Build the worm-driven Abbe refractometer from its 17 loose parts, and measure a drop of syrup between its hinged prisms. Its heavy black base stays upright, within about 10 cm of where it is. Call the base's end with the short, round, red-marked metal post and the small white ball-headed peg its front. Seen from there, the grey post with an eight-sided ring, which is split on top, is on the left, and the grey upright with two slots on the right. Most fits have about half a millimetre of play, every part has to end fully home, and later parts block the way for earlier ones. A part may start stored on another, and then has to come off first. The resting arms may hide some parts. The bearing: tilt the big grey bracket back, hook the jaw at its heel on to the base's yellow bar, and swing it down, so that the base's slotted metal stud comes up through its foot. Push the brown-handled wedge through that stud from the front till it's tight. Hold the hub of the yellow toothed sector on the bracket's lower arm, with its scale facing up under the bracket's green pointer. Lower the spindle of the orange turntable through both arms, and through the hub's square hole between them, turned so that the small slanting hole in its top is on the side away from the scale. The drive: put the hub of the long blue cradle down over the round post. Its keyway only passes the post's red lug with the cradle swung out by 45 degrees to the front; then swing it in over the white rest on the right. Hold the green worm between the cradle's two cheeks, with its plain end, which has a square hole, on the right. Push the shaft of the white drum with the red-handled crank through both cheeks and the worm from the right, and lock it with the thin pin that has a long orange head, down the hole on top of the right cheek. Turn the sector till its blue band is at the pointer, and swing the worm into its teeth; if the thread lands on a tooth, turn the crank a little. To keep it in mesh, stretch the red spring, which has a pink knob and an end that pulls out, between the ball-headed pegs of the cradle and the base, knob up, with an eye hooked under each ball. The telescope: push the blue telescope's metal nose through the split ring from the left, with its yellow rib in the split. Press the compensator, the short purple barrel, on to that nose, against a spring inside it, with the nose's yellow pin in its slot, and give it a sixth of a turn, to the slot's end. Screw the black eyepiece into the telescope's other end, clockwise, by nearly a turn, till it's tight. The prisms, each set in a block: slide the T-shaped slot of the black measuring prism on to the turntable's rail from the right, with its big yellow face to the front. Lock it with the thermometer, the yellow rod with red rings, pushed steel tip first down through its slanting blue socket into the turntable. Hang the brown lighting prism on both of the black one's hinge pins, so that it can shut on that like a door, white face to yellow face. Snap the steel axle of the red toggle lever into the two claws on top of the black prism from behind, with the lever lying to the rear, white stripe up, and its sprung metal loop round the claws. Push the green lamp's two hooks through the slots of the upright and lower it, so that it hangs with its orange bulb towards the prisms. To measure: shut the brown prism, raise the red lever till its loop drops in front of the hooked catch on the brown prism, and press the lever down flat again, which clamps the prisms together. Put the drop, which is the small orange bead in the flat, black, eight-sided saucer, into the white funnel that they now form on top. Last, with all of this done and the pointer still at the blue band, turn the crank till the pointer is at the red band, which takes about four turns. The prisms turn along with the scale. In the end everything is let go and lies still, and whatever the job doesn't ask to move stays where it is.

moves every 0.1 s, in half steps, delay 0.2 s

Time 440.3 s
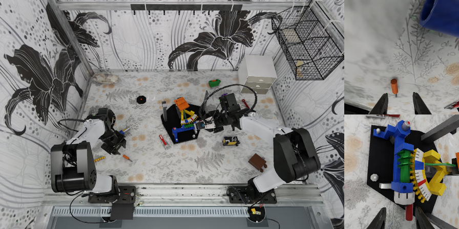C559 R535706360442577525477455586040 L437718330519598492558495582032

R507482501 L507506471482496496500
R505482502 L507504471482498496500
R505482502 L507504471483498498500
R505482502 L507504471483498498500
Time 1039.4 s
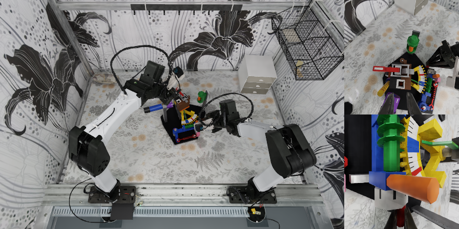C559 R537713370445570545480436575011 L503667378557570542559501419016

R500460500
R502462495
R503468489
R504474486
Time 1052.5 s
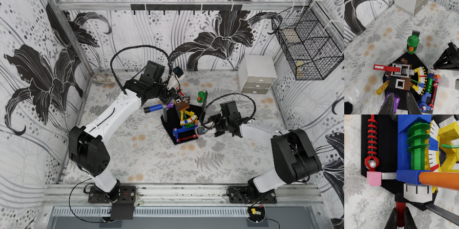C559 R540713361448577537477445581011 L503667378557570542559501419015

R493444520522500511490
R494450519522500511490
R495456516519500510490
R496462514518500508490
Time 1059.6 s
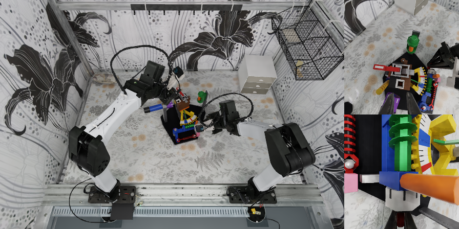C559 R538715368446573541479441578011 L503667378557570542559501419015

R493454524515500503490
R494452526516500505490
R493450529516500505490
R493450529516500505490
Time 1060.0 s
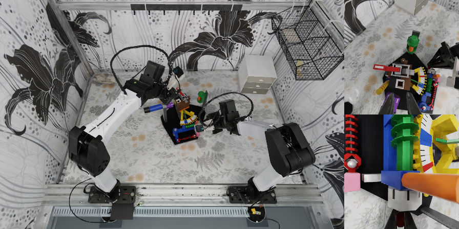C559 R538715367446574539479443579011 L503667378557570542559501419015

R493450529518500504490
R493450529518500504490
R493450529518500504490
R493450529518500504490
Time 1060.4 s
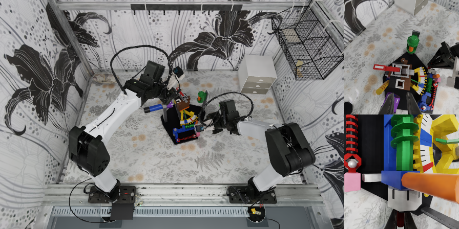C559 R538716367446575539478443580011 L503667378557570542559501419015

R493450529519500506490
R491450530519500506490
R491450530519500506490
R491450530519500506490
R500500500500500500490
hold
hold
hold
hold
R500500500
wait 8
R497494506510500501490
R493488513519500506490
R494482519518500504490
R495476523513500502490
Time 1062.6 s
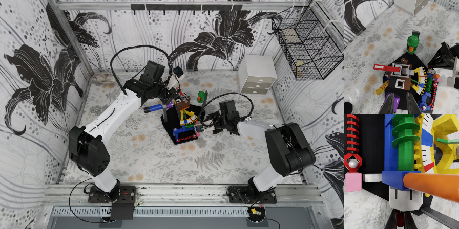C559 R538716367446573541479441578011 L503667378557570542559501419015

R494474526510500501490
R493472529509500500490
R492468532509500500490
R492468532507500501490
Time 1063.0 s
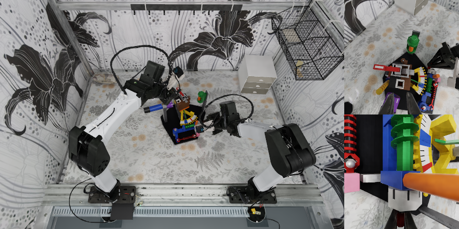C559 R538715368445572543479439576011 L503667378557570542559501419015

R493472524
R495476521
R495472521
R494470519
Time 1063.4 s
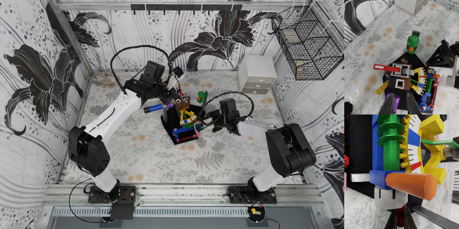C559 R537713370445572543479438576011 L503667378557570542559501419015

R496470518505500502490
R495468516507500501490
R497466511507500501490
R497464506508500502490
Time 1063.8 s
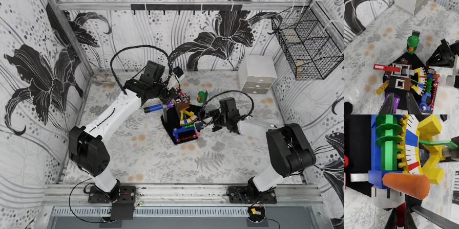C559 R537712370446572543479439577011 L503667378557570542559501419015

R497462504508500502490
R499468498
R501476493
R500480488
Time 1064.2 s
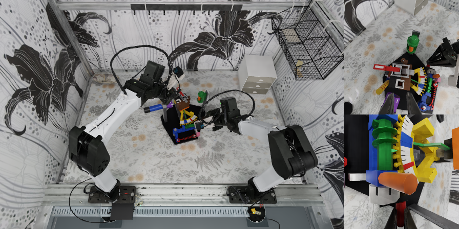C559 R537709370445571544480437575011 L503667378557570542559501419015

R502484483
R503490480
R504494477
R504500475
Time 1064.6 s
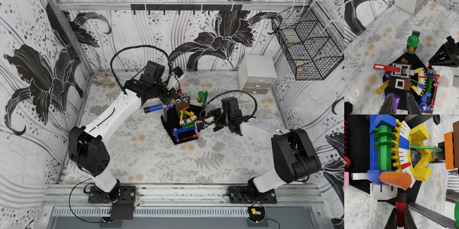C559 R538707368445570546480436574011 L503667378557570542559501419015

R504506473
R505510472
R505514472495500498490
R506518469494500497490
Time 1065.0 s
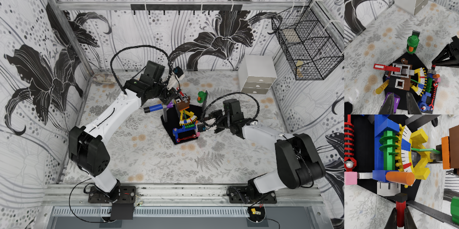C559 R539706366444568547481434572011 L503667378557570542559501419015

R506520469492500498490
R508524468491500496490
R507526471491500496490
R506526474494500497490
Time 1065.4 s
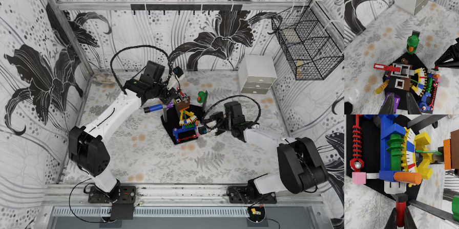C559 R539707363444568547480434572011 L503667378557570542559501419015

R506524478494502497490
R503516485
R500512487
R501514486
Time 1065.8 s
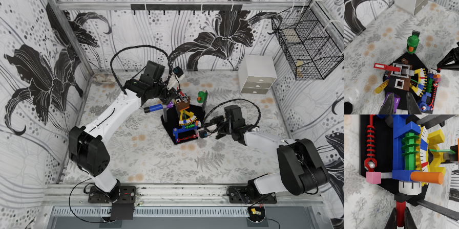C559 R540710360445569546480435574011 L503667378557570542559501419015

R500516488
R500516488
R501518490
R501522493
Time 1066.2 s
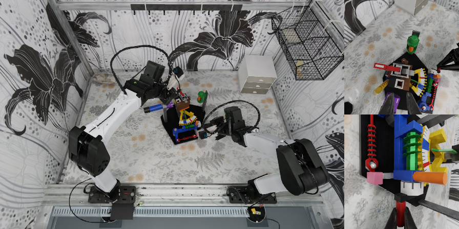C559 R540711360445569547481434573011 L503667378557570542559501419015

R501524497495498498490
R500524500494498497490
R499520503
R499516507
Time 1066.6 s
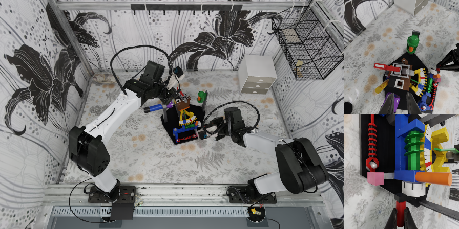C559 R540712360445569547481435573011 L503667378557570542559501419015

R497514511
R497512515
R494508519
R495504521
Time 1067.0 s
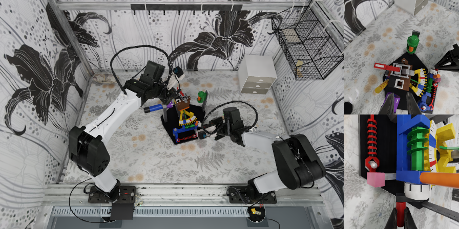C559 R540714361445570546481436574011 L503667378557570542559501419015

R495500523
R494496526
R492494527
R490490528
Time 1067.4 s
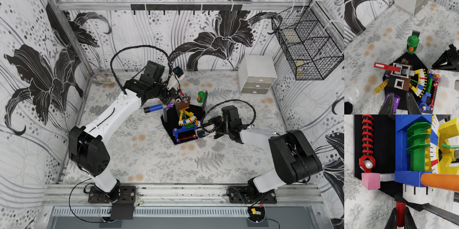C559 R539715363445571545480437575011 L503667378557570542559501419015

R489486531
R490482533
R490480533
R490478533
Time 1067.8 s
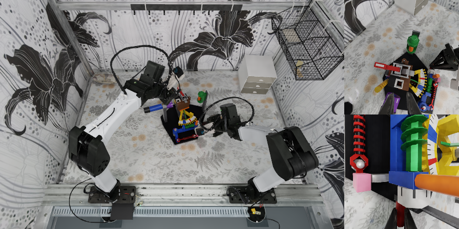C559 R538715366446572544479438576011 L503667378557570542559501419015

R491476530
R490476528
R493478524
R494482522
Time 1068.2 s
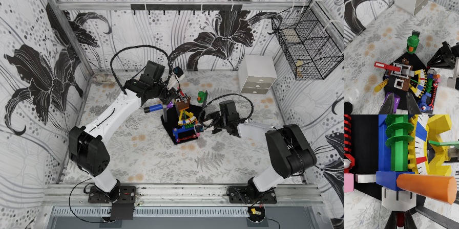C559 R537713369446571545479437575011 L503667378557570542559501419015

R494482519
R494478519
R494476519
R494474519
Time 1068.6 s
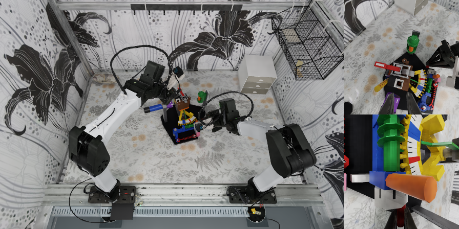C559 R537712370446572544479438576011 L503667378557570542559501419015

R495472516505500504490
R496470514505500504490
R496468509505500504490
R496466505505500504490
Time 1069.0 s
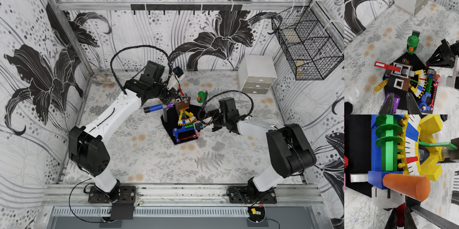C559 R537712370446572543478439576011 L503667378557570542559501419015

R496466502506498503490
R498468496505500504490
R501474493
R502480487
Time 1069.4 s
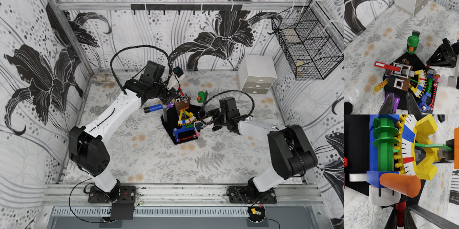C559 R537710370446571544479437575011 L503667378557570542559501419015

R503486489
R502490492
R502494495
R502494495
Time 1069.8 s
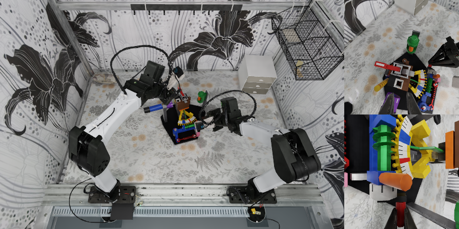C559 R537708369445570546479436574011 L503667378557570542559501419015

R502494495
R501496497
hold
hold
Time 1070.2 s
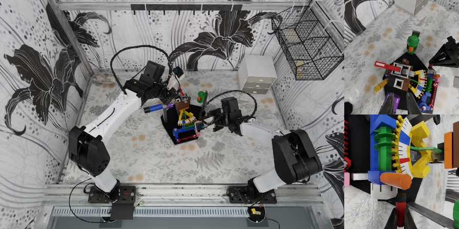C559 R538707368445570546480436574011 L503667378557570542559501419015

hold
R500498491
R503496485
R506498478
R507502476
R506508474
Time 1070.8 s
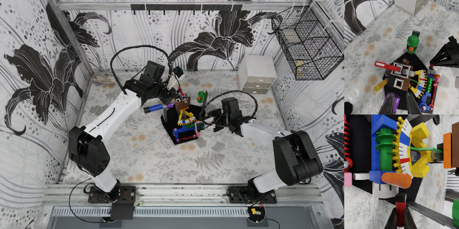C559 R538706367445570546480436574011 L503667378557570542559501419015

R506512474
R507516476
R506518478
R507520480
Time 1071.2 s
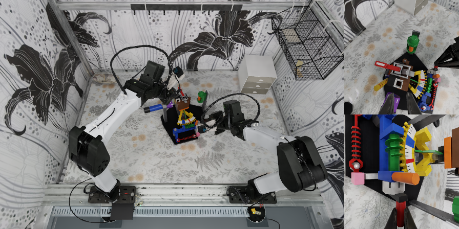C559 R539706363444569546480435574011 L503667378557570542559501419015

R507518483
R503512489
R501506490
R501510490
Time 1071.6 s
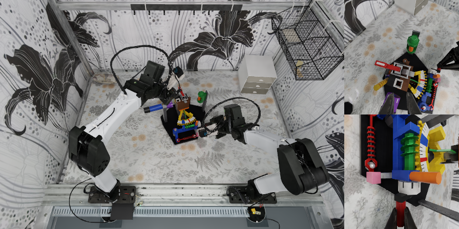C559 R540710360445570545480437575011 L503667378557570542559501419015

R502514487
R502518487
R502520487
R501522490
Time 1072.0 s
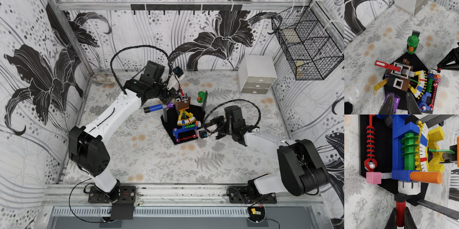C559 R540710360444569547481435574011 L503667378557570542559501419015

R502524492495498496490
R503526496495498496490
R502530499495498496490
R500530504495498496490
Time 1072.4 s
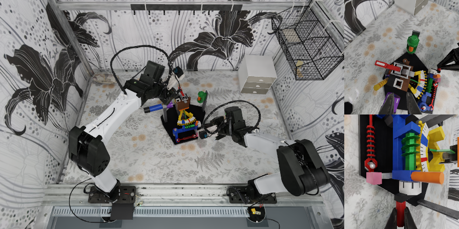C559 R540710360444568547482434573011 L503667378557570542559501419015

R499526510
R499520514
R496516518
R494510522
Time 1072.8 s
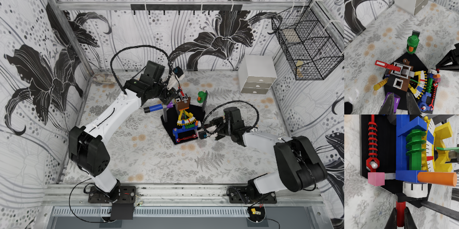C559 R540713360445569546481436574011 L503667378557570542559501419015

R491506525
R491502530
R490498533
R490494535
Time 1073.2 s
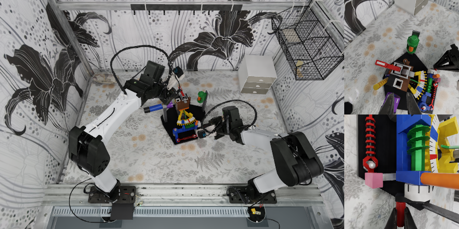C559 R539715362445571545480437575011 L503667378557570542559501419015

R489488538
R490484540
R490480540507500501490
R488476541508500502490
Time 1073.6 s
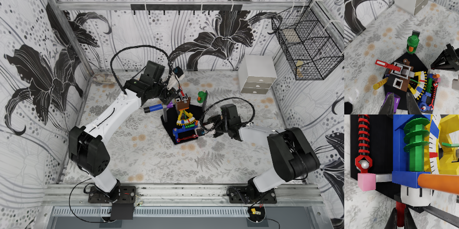C559 R539716364446572543479439576011 L503667378557570542559501419015

R489474542508500502490
R487470543510500501490
R487466543511500503490
R488466541509500504490
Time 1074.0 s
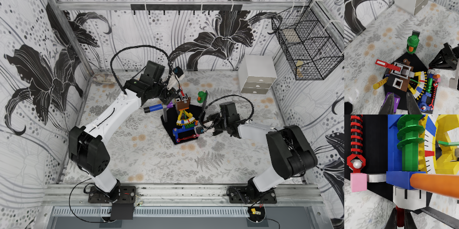C559 R538715367446573542479440577011 L503667378557570542559501419015

R488466536509498504490
R490470528506498503490
R493478520
R495478516
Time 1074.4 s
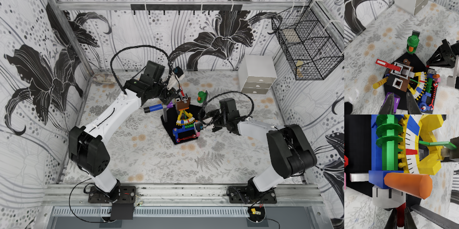C559 R537711370446571544479438575011 L503667378557570542559501419015

R494476515
R495474512
R495472507505498502490
R497470504505500502490
